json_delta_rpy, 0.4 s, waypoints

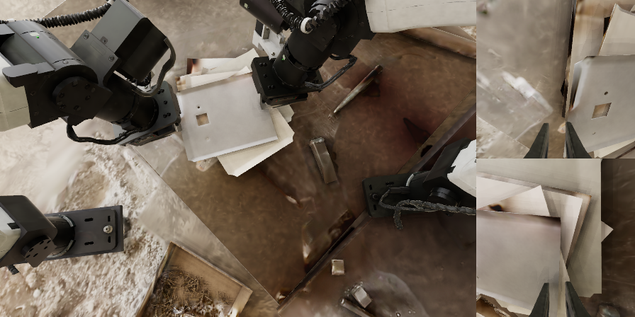R 185 -71 54, -7 27 -96, 16 -95 -28, 17. L 159 104 53, 3 -27 -96, 18 -95 27, 17. Camera -10 2 516, 21 -1 -98, -12 -99 -1

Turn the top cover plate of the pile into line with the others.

{"right": {"position": {"x": 1.7, "y": 12.7, "z": 0.0}, "rotation": {"roll": 0.2, "pitch": -1.1, "yaw": 0.3}, "grip": 0.17}, "left": {"position": {"x": 5.1, "y": -14.1, "z": 1.6}, "rotation": {"roll": -0.9, "pitch": -0.9, "yaw": 0.0}, "grip": 0.17}}
